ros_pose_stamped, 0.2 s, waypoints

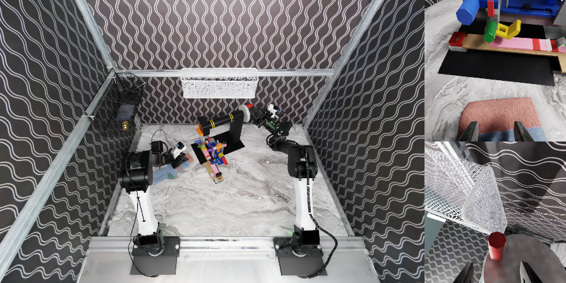R 621 -166 246, 60 72 35, 34 16 -93, 44. L 457 229 30, 47 -71 -53, -84 -55 -1, 35. Camera -125 62 900, 63 0 -78, 0 -100 0
right_pose: {position: {x: 0.6212, y: -0.1662, z: 0.2464}, orientation: {x: -0.550, y: 0.151, z: -0.340, w: 0.748}}
right_gripper: {position: 0.0443}
left_pose: {position: {x: 0.4568, y: 0.2288, z: 0.0300}, orientation: {x: 0.769, y: -0.418, z: 0.426, w: 0.227}}
left_gripper: {position: 0.0351}

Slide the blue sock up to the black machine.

right_pose: {position: {x: 0.6212, y: -0.1662, z: 0.2466}, orientation: {x: -0.550, y: 0.151, z: -0.341, w: 0.748}}
right_gripper: {position: 0.0439}
left_pose: {position: {x: 0.4359, y: 0.2304, z: 0.0317}, orientation: {x: 0.769, y: -0.414, z: 0.436, w: 0.220}}
left_gripper: {position: 0.0354}
